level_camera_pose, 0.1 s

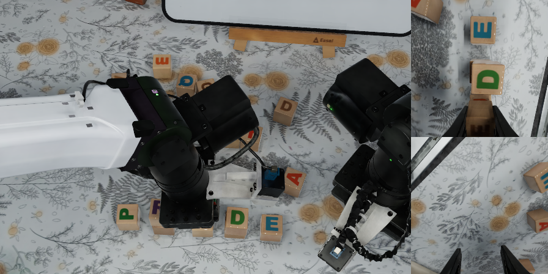R 197 638 246, 1 100 0, -76 0 65, 48. L -11 666 261, 22 98 -3, -5 -1 -100, 30. Camera 724, -1 87 49, 100 2 0
R549660311501600500424500565048 L497666315522598497495499400030

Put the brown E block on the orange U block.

R549660311500600500424500565048 L498667315522597498495499400021
